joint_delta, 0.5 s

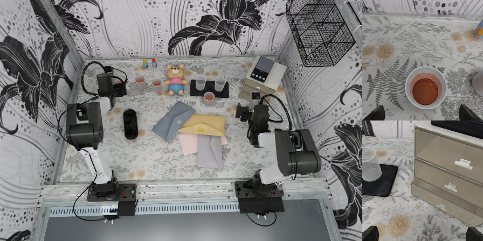R joints 2 88 20 43 6 -1, 377 -312 89, 91 -6 -41, -4 -100 6, 92. L joints 4 113 62 13 2 -1, 515 339 80, 80 4 -60, 6 -100 0, 78. Camera -166 21 995, 46 -1 -89, -3 -100 0

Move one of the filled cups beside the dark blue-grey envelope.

L488633575561490492492
